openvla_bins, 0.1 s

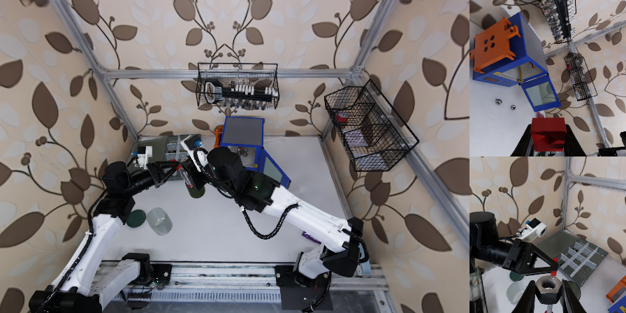R -144 16 602, -78 -29 55, 60 -59 54, 26. L -213 34 717, 78 -41 47, 31 -39 -87, 28. Camera 895, -2 -63 -78

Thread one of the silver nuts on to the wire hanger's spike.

125 145 154 112 144 118 0 128 128 128 128 128 128 0
